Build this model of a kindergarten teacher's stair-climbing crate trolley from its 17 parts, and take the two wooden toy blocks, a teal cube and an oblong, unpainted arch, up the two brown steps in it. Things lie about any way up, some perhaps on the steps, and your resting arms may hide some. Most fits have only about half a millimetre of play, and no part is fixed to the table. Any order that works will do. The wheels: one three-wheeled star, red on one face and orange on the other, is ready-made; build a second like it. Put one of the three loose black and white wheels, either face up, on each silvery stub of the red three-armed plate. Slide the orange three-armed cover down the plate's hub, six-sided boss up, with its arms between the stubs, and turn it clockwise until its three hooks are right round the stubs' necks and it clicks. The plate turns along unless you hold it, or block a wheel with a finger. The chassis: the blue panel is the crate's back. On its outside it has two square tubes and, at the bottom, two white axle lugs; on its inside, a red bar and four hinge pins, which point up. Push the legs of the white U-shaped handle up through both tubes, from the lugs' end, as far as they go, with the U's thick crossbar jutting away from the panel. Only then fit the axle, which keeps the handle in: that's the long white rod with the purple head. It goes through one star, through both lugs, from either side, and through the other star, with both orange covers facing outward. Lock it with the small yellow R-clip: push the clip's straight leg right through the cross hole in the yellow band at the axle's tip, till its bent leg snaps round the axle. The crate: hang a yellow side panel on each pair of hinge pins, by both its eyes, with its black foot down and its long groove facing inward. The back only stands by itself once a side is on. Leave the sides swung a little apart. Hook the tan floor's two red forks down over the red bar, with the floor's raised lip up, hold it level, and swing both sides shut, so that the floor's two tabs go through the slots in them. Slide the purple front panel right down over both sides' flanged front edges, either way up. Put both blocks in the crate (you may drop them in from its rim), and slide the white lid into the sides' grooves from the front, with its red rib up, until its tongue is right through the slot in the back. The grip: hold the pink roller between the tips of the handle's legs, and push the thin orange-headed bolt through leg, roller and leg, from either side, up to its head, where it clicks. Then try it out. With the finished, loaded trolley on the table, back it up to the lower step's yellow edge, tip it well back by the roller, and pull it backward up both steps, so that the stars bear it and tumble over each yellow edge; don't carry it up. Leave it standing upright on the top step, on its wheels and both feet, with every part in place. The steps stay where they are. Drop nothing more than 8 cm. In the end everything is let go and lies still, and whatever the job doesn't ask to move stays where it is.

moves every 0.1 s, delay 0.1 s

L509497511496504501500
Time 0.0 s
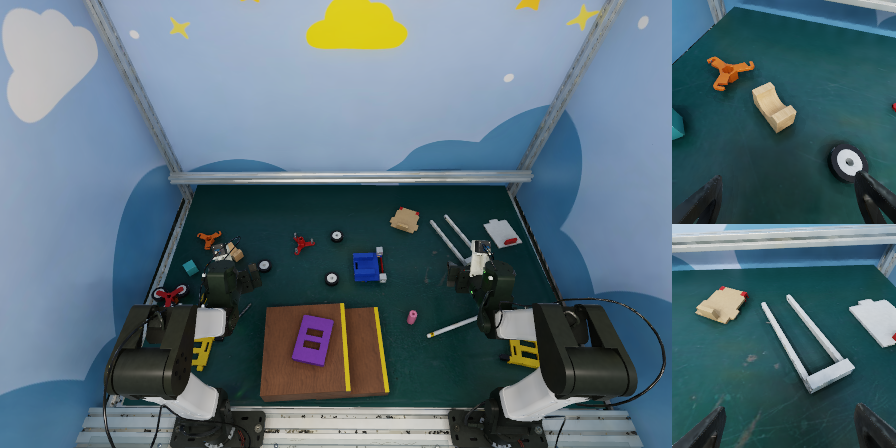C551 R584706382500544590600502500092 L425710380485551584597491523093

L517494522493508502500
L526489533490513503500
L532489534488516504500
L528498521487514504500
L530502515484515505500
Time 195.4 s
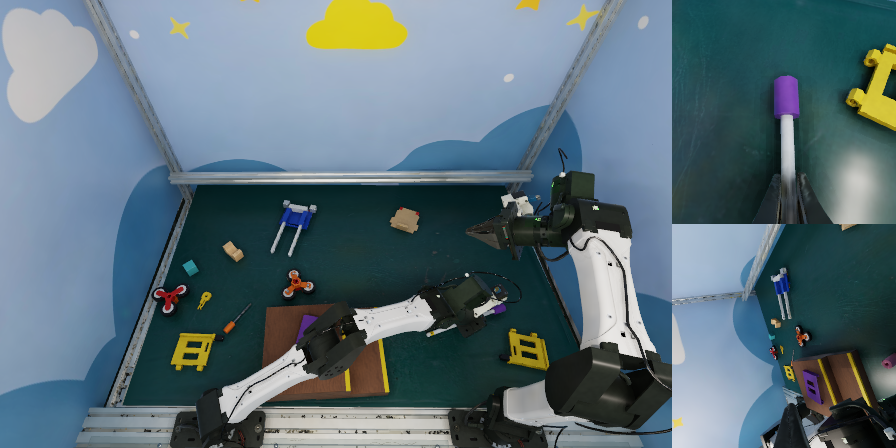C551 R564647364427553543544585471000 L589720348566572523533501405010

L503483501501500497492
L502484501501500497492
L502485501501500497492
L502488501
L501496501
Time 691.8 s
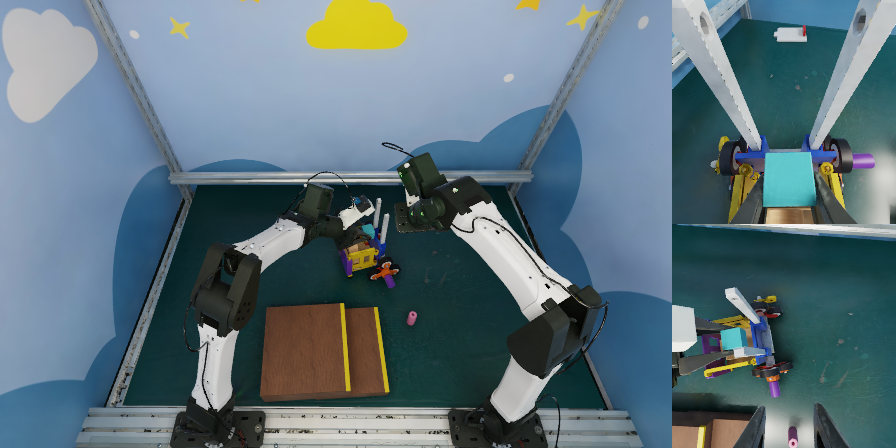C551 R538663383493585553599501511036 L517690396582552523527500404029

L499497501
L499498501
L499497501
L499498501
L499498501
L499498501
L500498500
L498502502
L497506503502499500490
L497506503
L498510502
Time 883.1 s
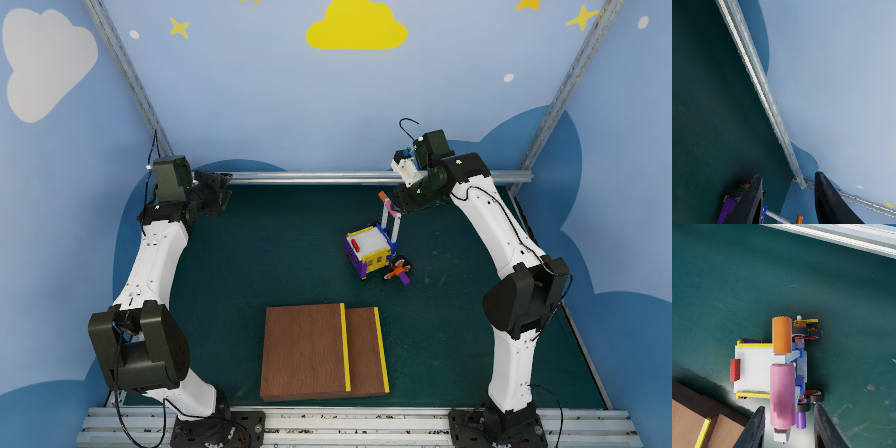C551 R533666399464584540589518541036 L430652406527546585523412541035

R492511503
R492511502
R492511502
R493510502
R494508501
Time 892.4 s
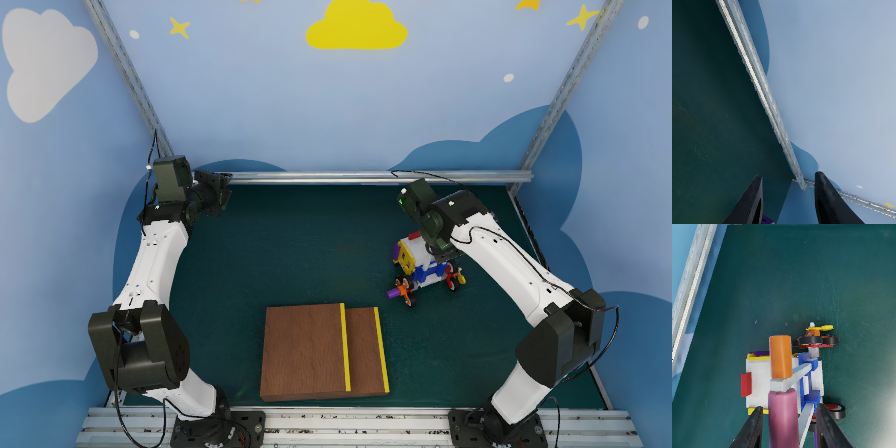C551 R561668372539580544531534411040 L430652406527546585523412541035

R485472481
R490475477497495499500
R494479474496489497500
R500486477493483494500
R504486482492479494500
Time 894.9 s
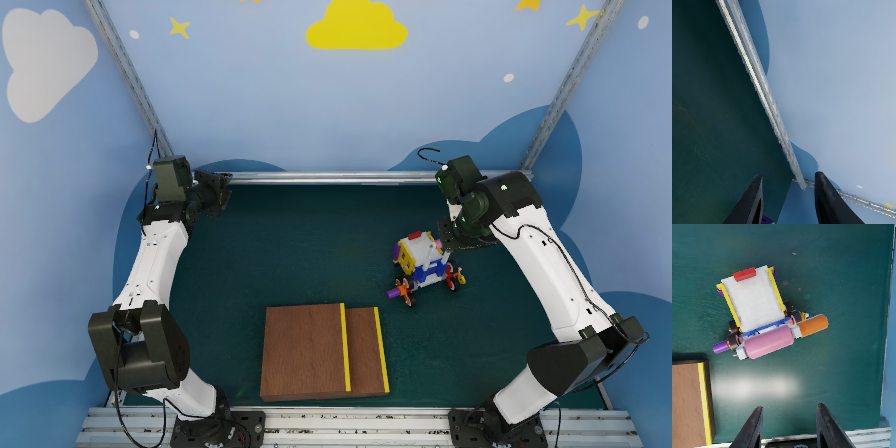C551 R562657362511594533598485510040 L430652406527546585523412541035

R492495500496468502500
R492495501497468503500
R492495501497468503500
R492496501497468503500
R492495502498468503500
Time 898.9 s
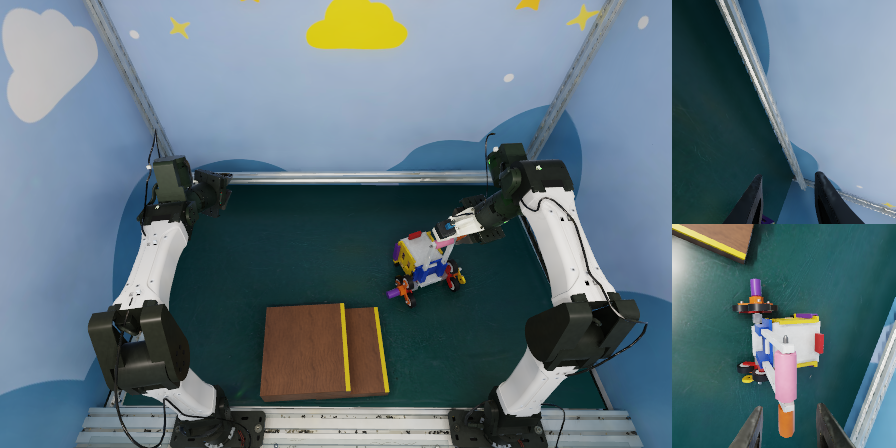C551 R561661370463591520466466588040 L430652406527546585523412541035

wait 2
R498506501
R495512503
R493517504
R492516505
R494511506503501500500
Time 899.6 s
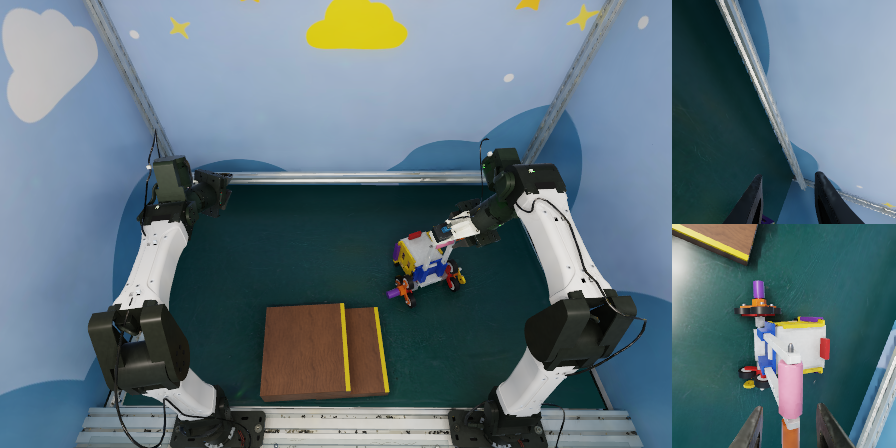C551 R560665370463591518465469588040 L430652406527546585523412541035

R496507506504501499500
R496504505504501499500
R496502504504501499500
R497499503503501499500
R498499502503502499500
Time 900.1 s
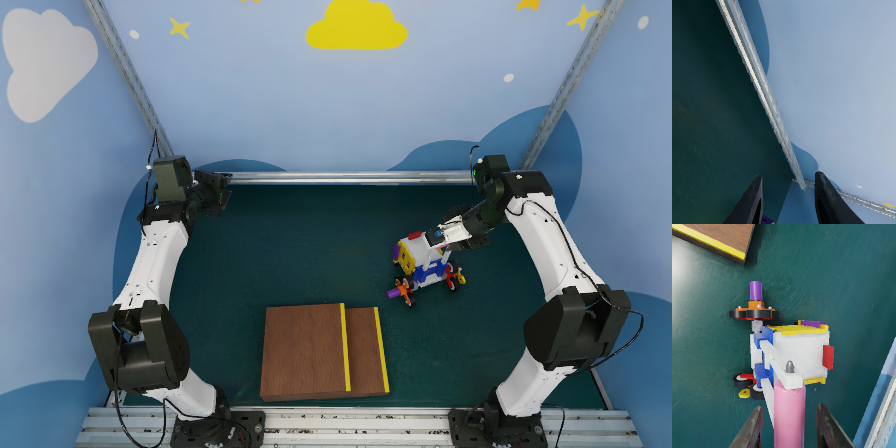C551 R558670372463591518465468588040 L430652406527546585523412541035

R498501502503502499500
R498502502503502499500
R499499501503502499500
R500495501503502499500
R501494500503502499500
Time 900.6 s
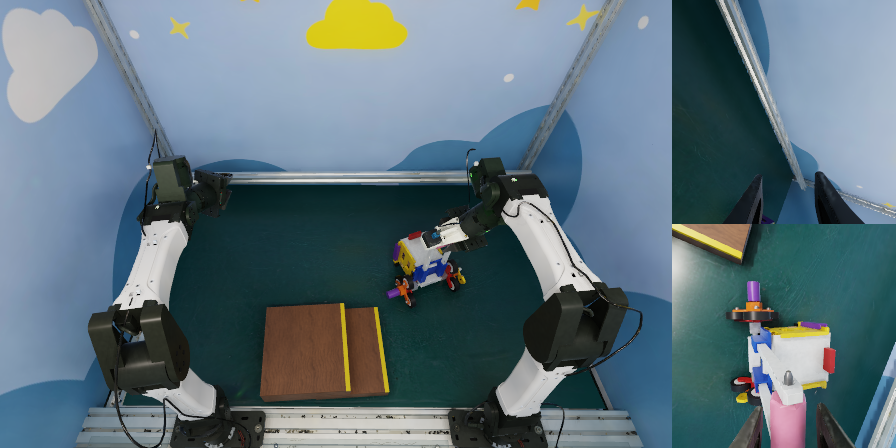C551 R557672373462591518465468588040 L430652406527546585523412541035

R501494499503501499500
R501494499503501499500
R501495498
R501496499
R501498500
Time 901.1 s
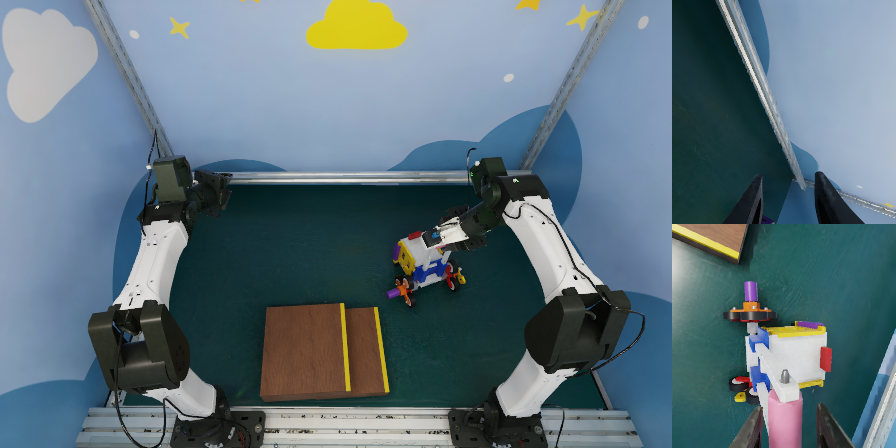C551 R557671373462590520466466587040 L430652406527546585523412541035

hold
hold
hold
R500501500499500500483
R500501500499500500483
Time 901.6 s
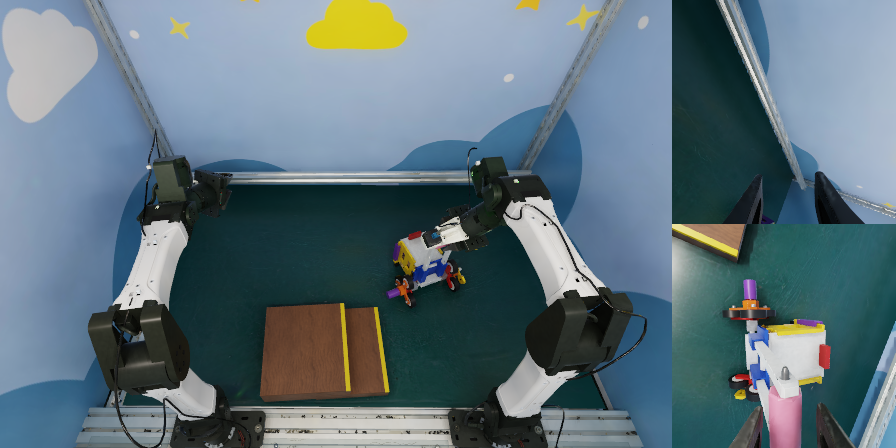C551 R557671373463591521466466588032 L430652406527546585523412541035

R500501500499500500491
hold
hold
hold
R500500500500500500476
R499500500500500501476
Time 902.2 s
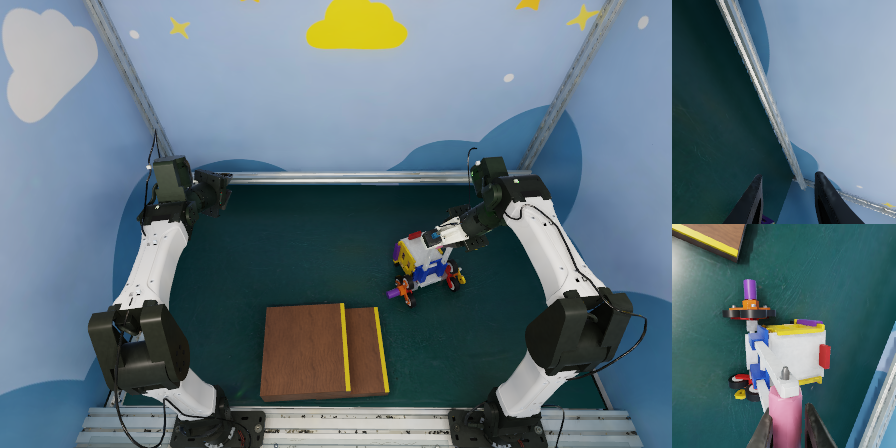C551 R557671373463591521466466588020 L430652406527546585523412541035

R499500500500500501481
R499500500500500501481
R499500500500500501481
hold
R503500493499504500490
R507500487499508500490
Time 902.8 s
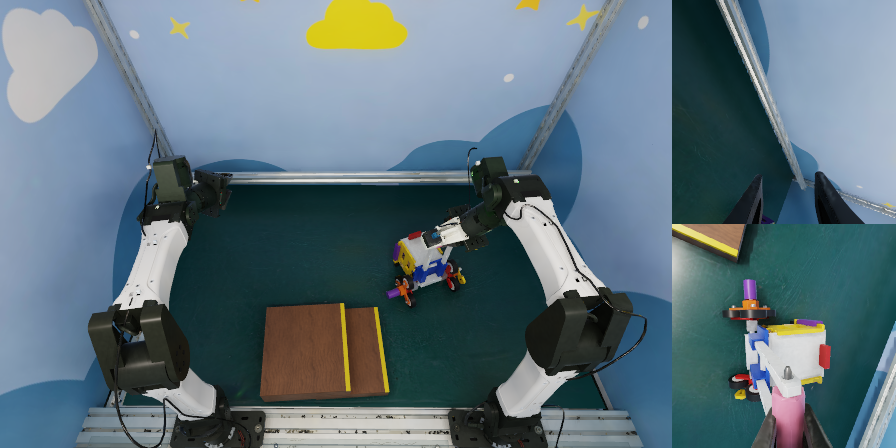C551 R557671373463591521466466588020 L430652406527546585523412541035

R509500478499512500490
R511501471499515500490
R511501467499519500490
R511501465498522499490
R508501467499525499490
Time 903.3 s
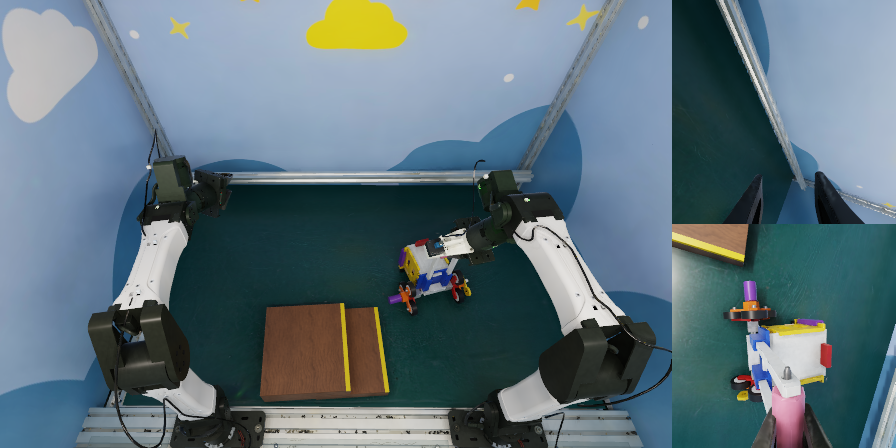C551 R560671362467590527482466592020 L430652406527546585523412541035

R507501469499527499490
R505501470499529500490
R504501471499531500490
R502501474497532501490
R502501476495532501490
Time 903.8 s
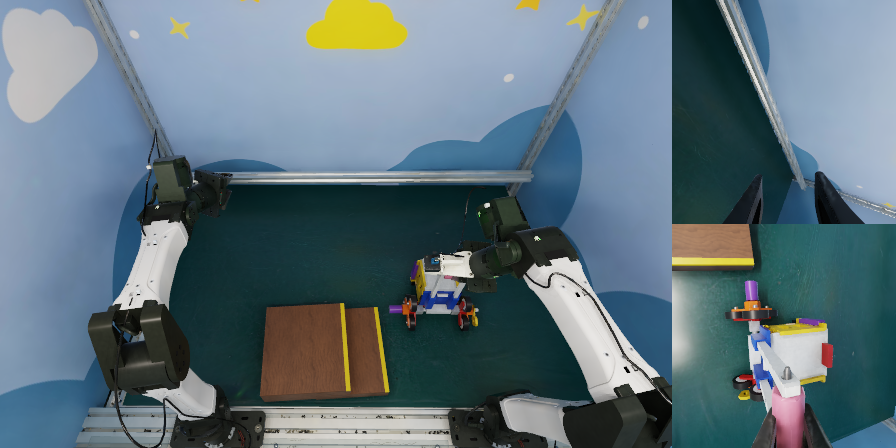C551 R559671348477591534509467594020 L430652406527546585523412541035

R501501479490531502490
R501502479487529504490
R499501478486529505490
R497501476486529505490
R495501475484528506490
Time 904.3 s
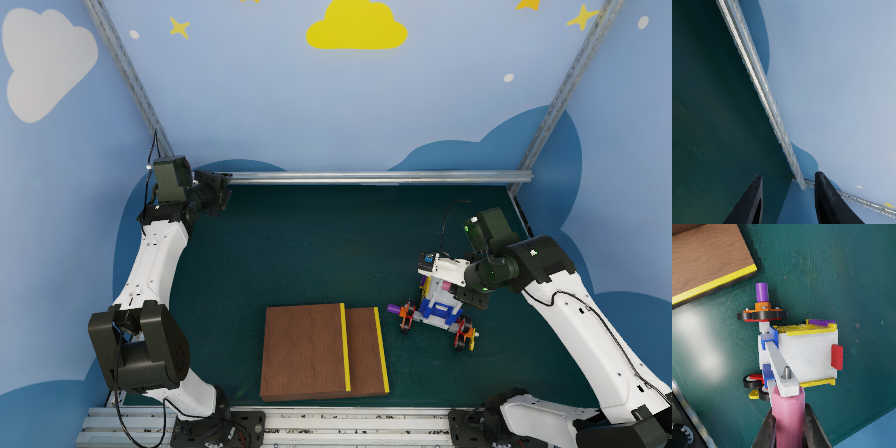C551 R557671342481594530537479590020 L430652406527546585523412541035

R494501476483527507490
R493501478484528508490
R489501477486528508490
R487501478489529508490
R487500479490530507490
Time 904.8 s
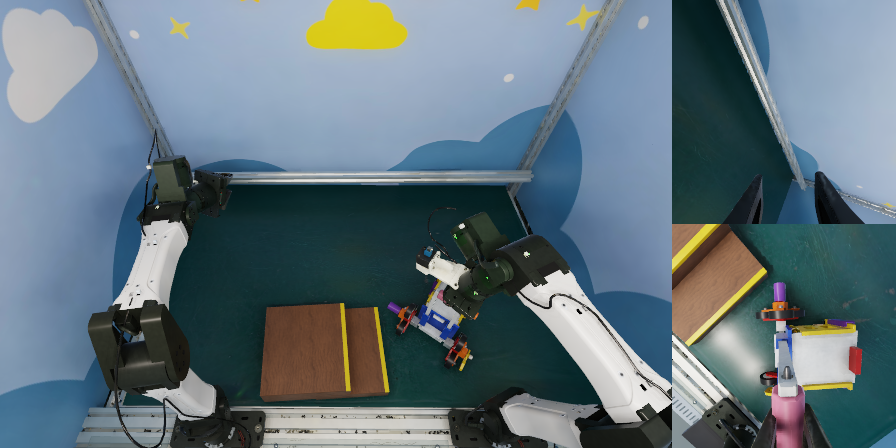C551 R553671335481596521564495577020 L430652406527546585523412541035

R491500484490530509490
R494500489489530511490
R496500492491529512490
R496501492492528512490
R497501494495529509490
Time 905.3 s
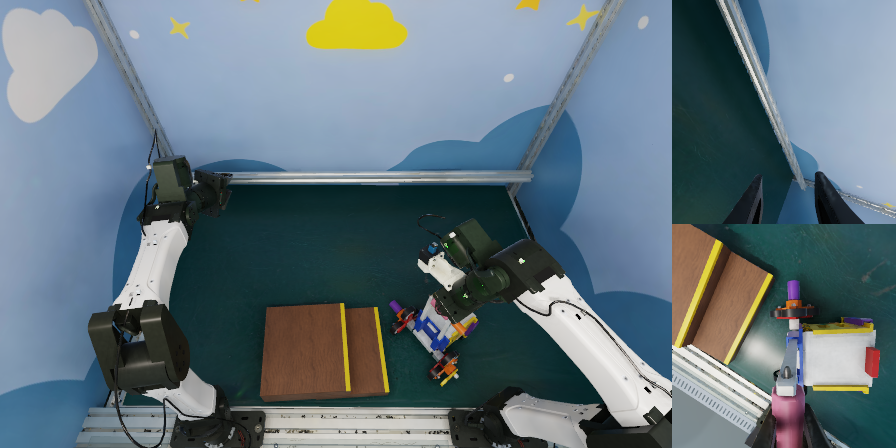C551 R549671330477596518586512550020 L430652406527546585523412541035

R497500497496530507490
R498501499498531504490
R499501501499532502490
R493500502501527501490
R487500502501522501490
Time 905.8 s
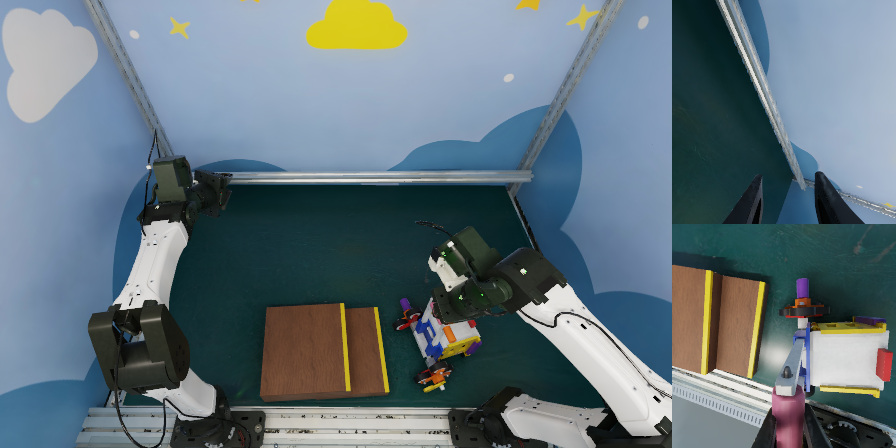C551 R547671328478595521597518519020 L430652406527546585523412541035

R489500503501515501490
R488500506501511501490
R488500506501508500490
R490500506502505499490
R489500505502504500490
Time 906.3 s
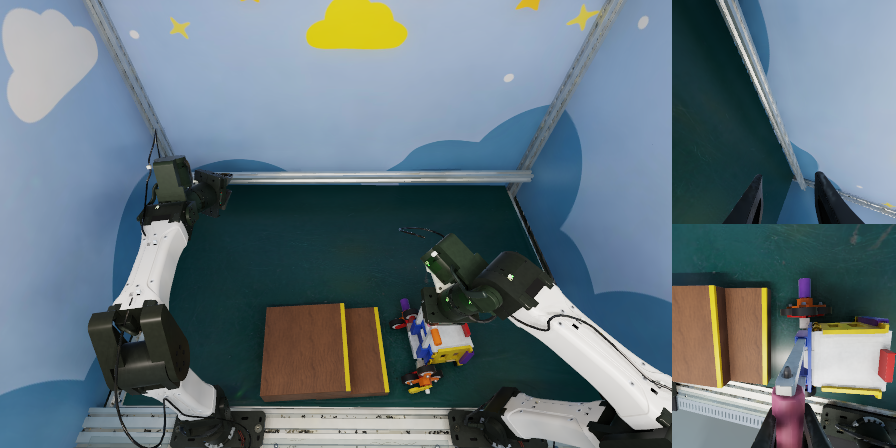C551 R542671328480595523598519509020 L430652406527546585523412541035

R491500505502504501490
R490500505501503501490
R491500505501503501490
R491500505501502502490
R490500505502502502490
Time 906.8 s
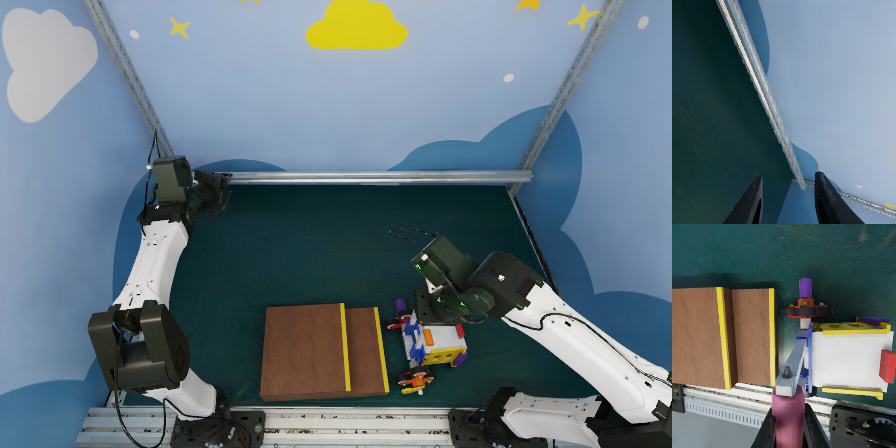C551 R539671327479595523598520507020 L430652406527546585523412541035

R489500505502502503490
R490500505502501503490
R493500506
R495500506
R495500506
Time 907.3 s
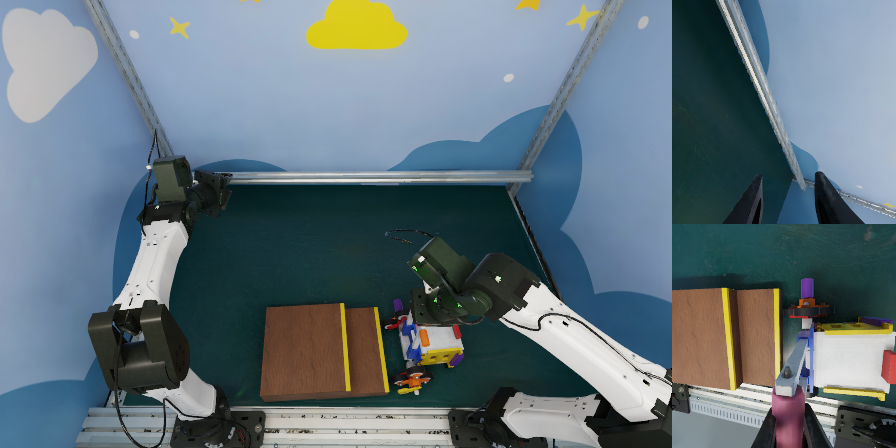C551 R537671327478595524598521506020 L430652406527546585523412541035

R495500506
R495500506
R495500505
R496500504
R498500504
R498500503
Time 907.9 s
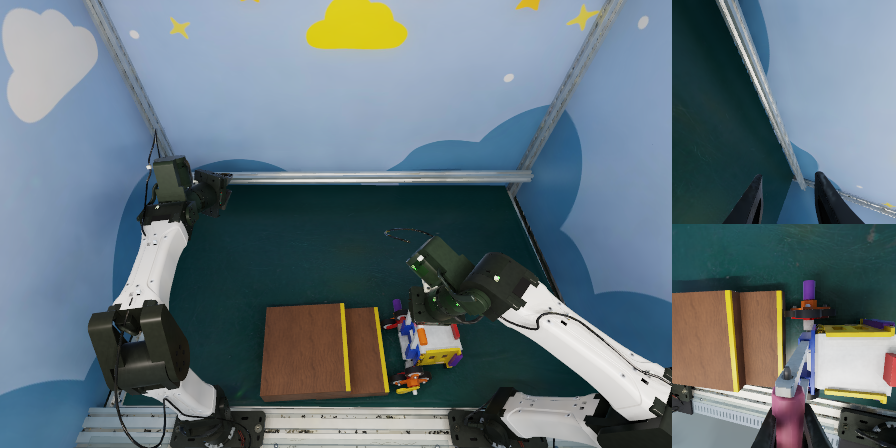C551 R536671328477594524597522506020 L430652406527546585523412541035

R499500503
R499500502
R500500502
R500500502
hold
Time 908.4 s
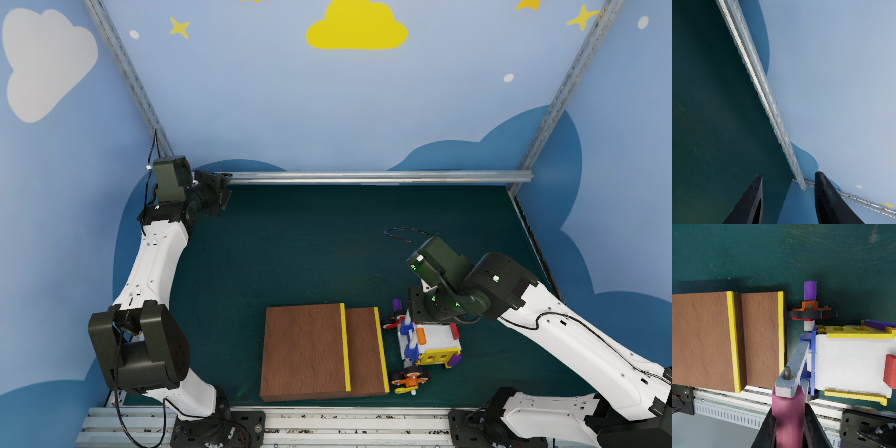C551 R536671328476594524597523506020 L430652406527546585523412541035

hold
hold
hold
R495501500500500501490
R490501500500500504490
R483501499500500506490
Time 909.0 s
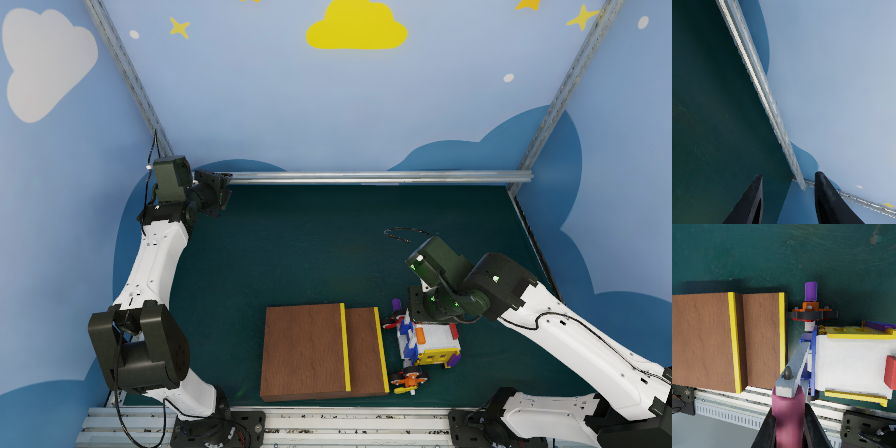C551 R535671328476594525597524506020 L430652406527546585523412541035

R479501499499500508490
R477502499499501508490
R475503499498501508490
R474504499498501506490
R474504499498501505490
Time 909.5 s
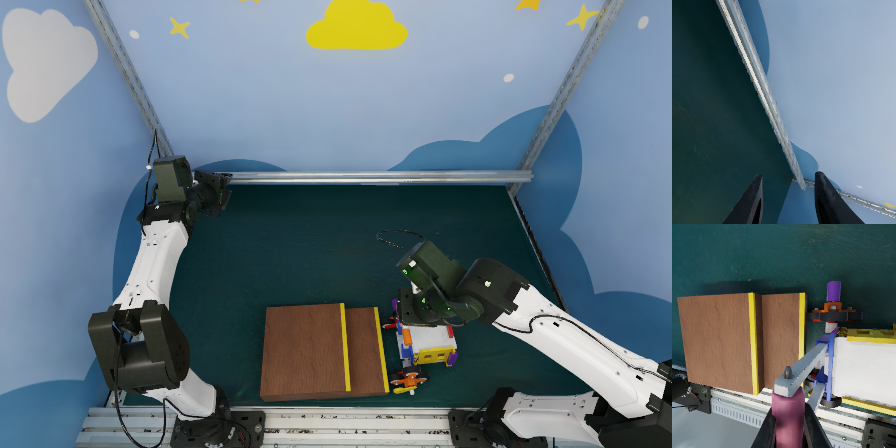C551 R528671328468591525595531506020 L430652406527546585523412541035

R475505499499501504490
R477505499
R478506499
R479506499
R480506499
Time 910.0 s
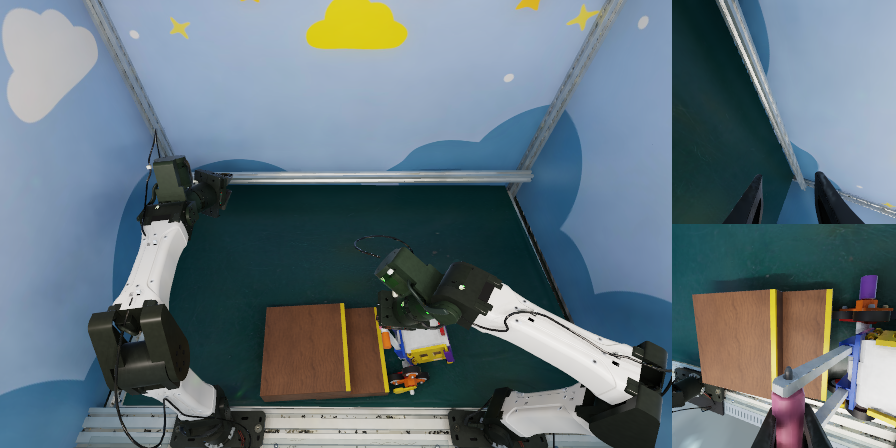C551 R517675327465590524593535507020 L430652406527546585523412541035

R481506500
R482506500
R483506500
R483507500
R484507500
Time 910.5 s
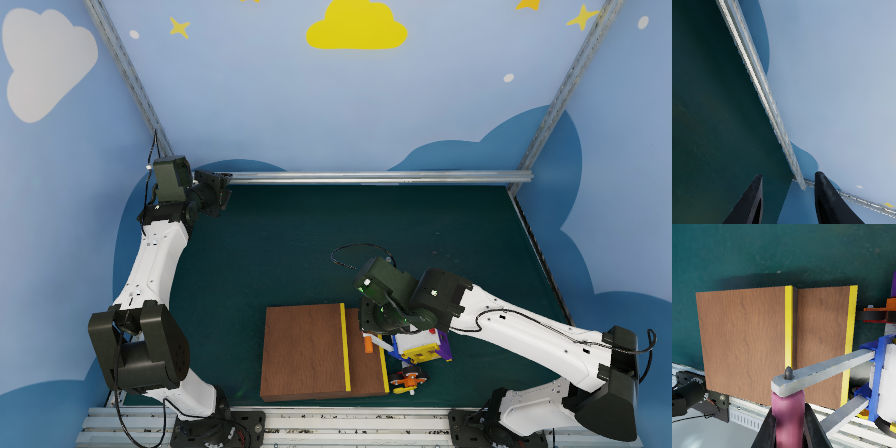C551 R509679327465591524594535506020 L430652406527546585523412541035

R484508500
R484508500
R483509499
R483510499500501502490
R483510499500501504490
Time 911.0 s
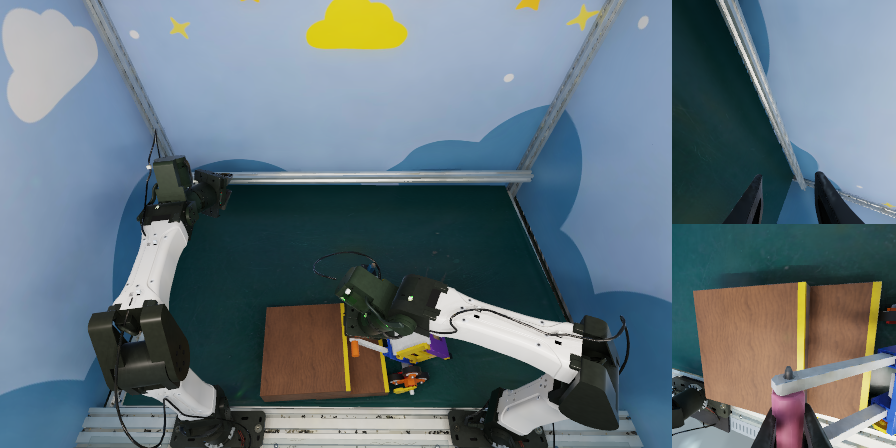C551 R503684327466591524594534506020 L430652406527546585523412541035

R483510500500501506490
R483500500499501513490
R483490500498501520490
R480482498498500525490
R477472497498499529490
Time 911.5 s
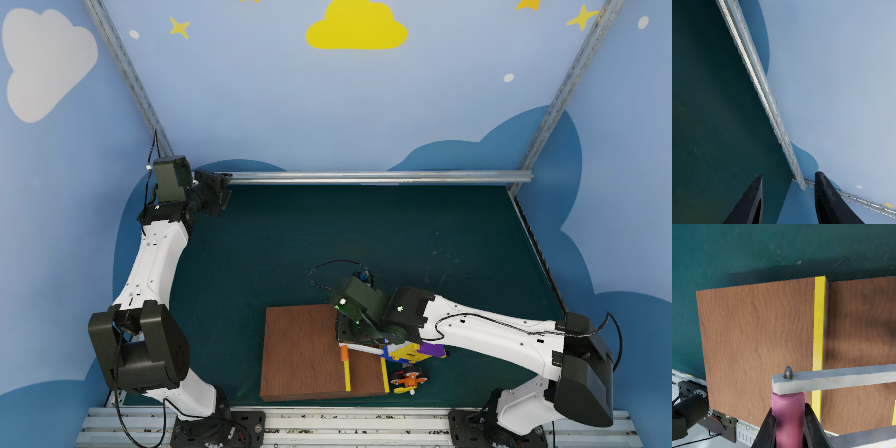C551 R498690326458588524591542505020 L430652406527546585523412541035

R471470497498499526490
R467472497498498522490
R462470497499498519490
R458468498499498518490
R455461497500497518490
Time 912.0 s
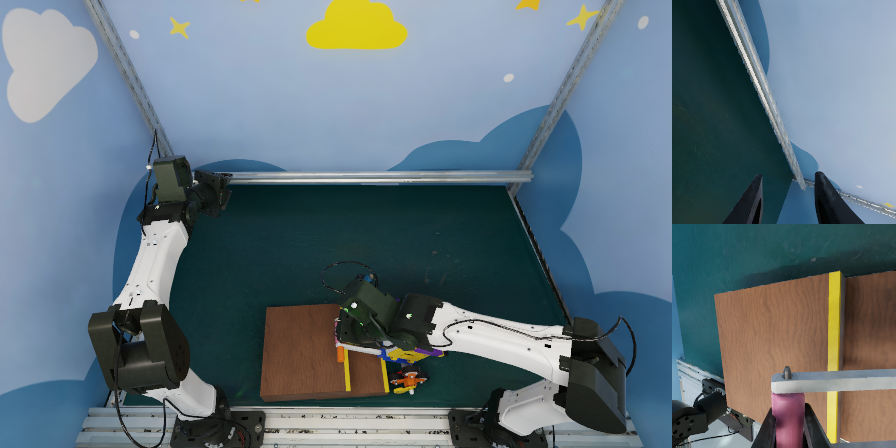C551 R496692326450583524586551502020 L430652406527546585523412541035

R452451496501497518490
R449444496501497519490
R452443496501497520490
R451445495501496521490
R454454494500496518490
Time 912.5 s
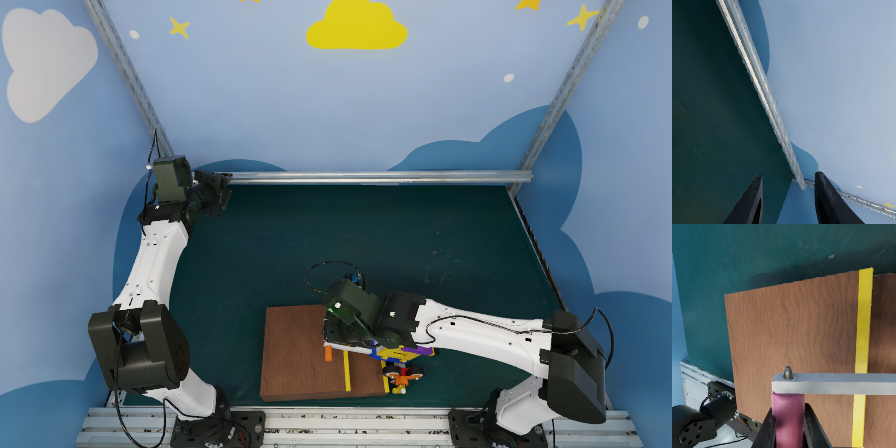C551 R487687327446581525583555502020 L430652406527546585523412541035

R458465494500497513490
R461465495500497512490
R459454494501497514490
R456444495501497517490
R452441494501497518490
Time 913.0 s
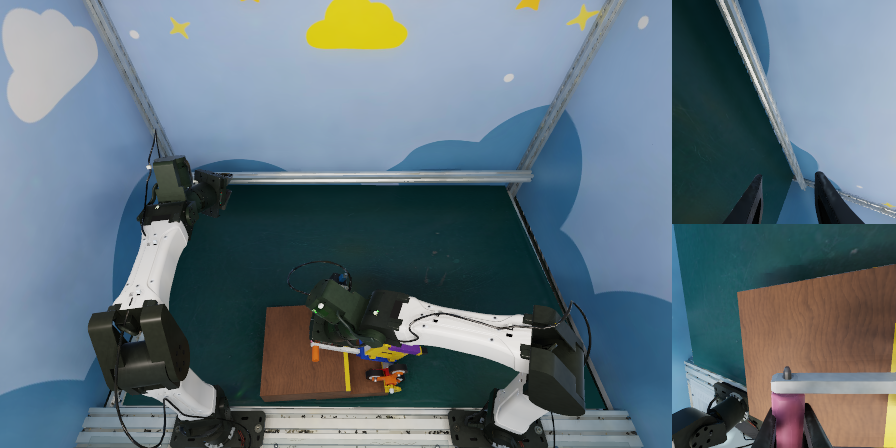C551 R482688326450583524586551502020 L430652406527546585523412541035

R449445493501497519490
R451452492500496517490
R459463493500497513490
R463470494499498511490
R461458493500497513490
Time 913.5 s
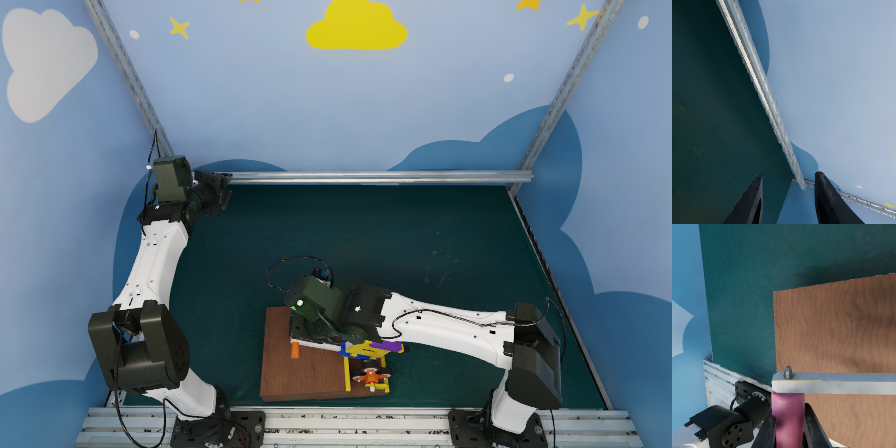C551 R472684326447581524584554502020 L430652406527546585523412541035

R459446493501497516490
R455441493501497518490
R457442492501497520490
R457445490501496519490
R467456491501496516490
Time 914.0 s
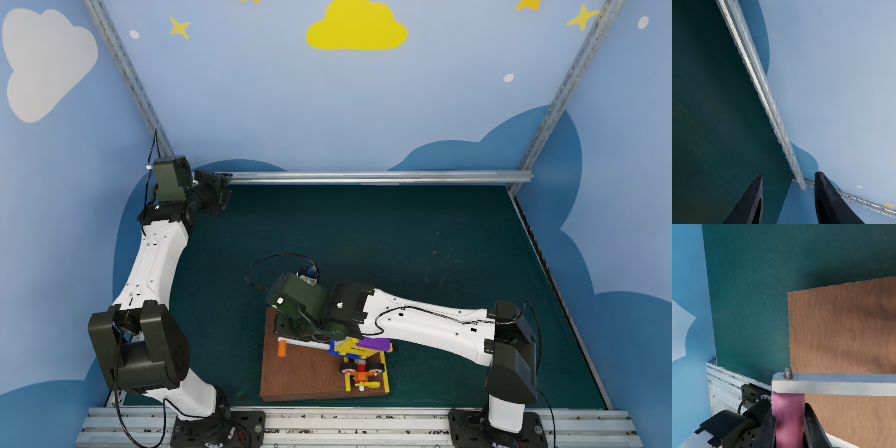C551 R463678325444579524582557503020 L430652406527546585523412541035

R473469493499497511490
R473471494499497511490
R469464494500497513490
R471461493500497514490
R470458493501498515490
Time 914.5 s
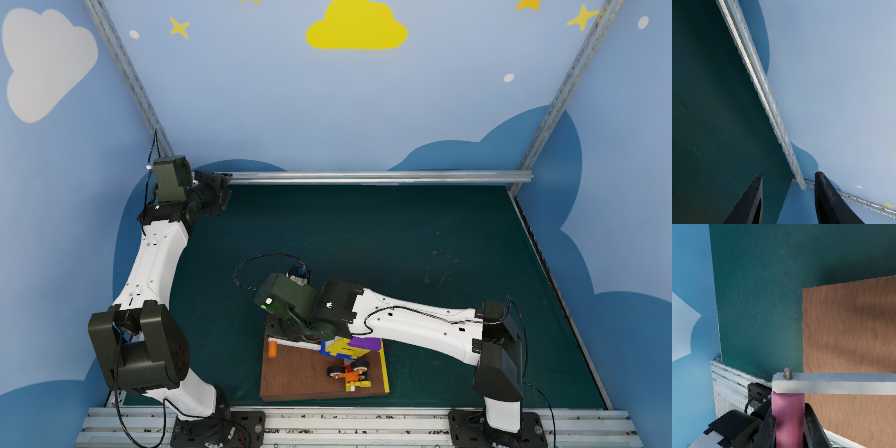C551 R461681326448582523585553502020 L430652406527546585523412541035

R468457492501498516490
R466456492501497516490
R465455492501497517490
R467455492500497518490
R470454492501497518490
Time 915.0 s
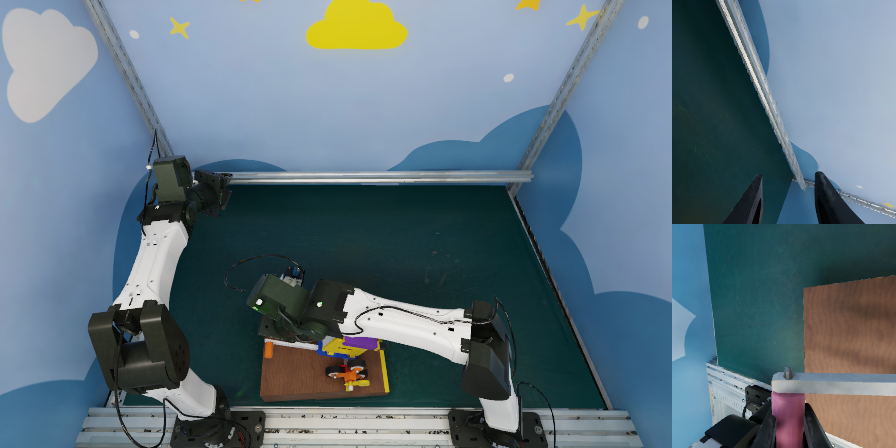C551 R459682326450583523586551502020 L430652406527546585523412541035

R471453492501497519490
R471453492501497519490
R471453492501497519490
R471453492501497519490
R472456493501497518490
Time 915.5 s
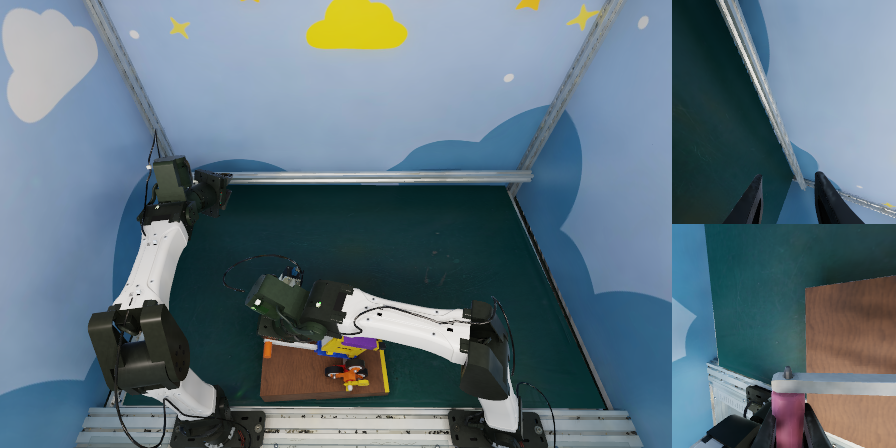C551 R458681325449583524585552502020 L430652406527546585523412541035

R476463495500497516490
R487478498500498510490
R503498502
R516514505499502492490
R520520505499502489490
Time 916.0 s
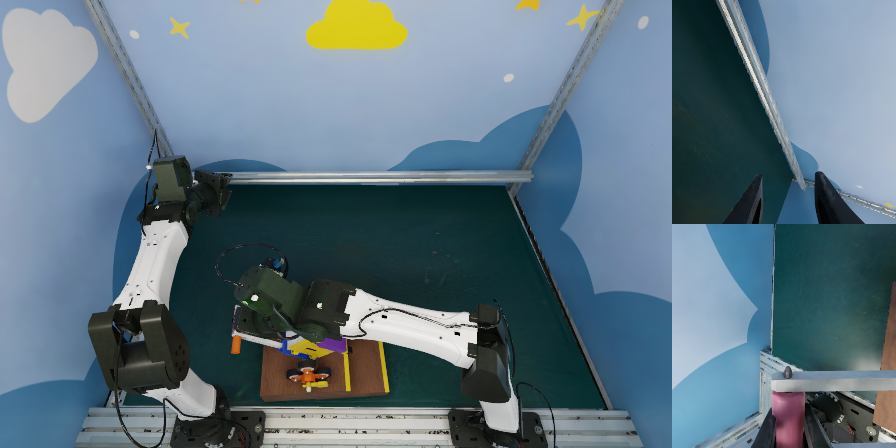C551 R446665322429567522569572506020 L430652406527546585523412541035

R519521503499502489490
R519521503499502489490
R517519503499502490490
R513517503500501491490
R509512502500501494490
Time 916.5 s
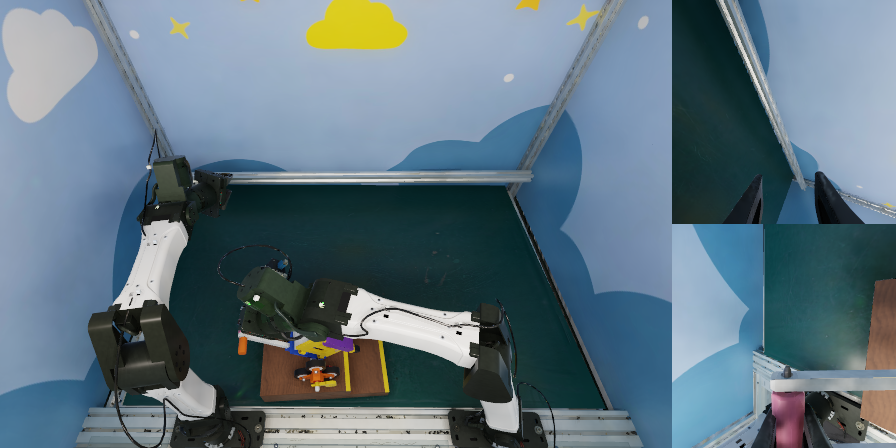C551 R450669323434572522574567505020 L430652406527546585523412541035

R504506501501500497490
hold
R498498500
R497497500
R497497500
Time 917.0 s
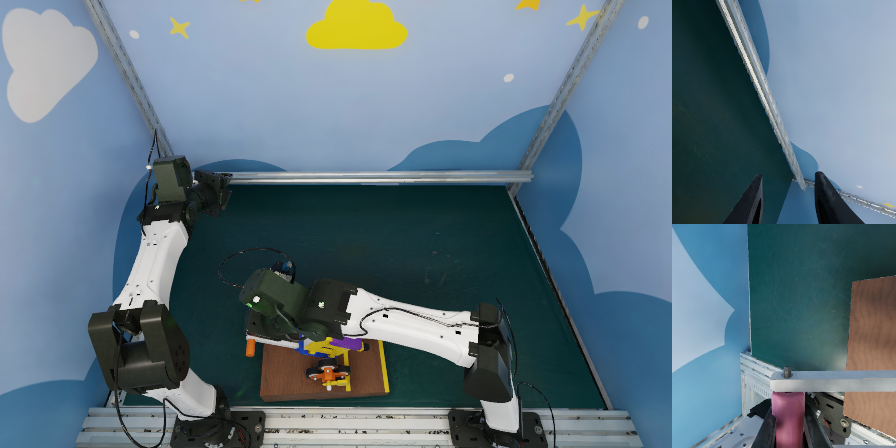C551 R452671323437575522577563504020 L430652406527546585523412541035

R497497500
R497497500
R497497500
R497497500
R497497500
R497497500
R497497500
R498498500
R498498500
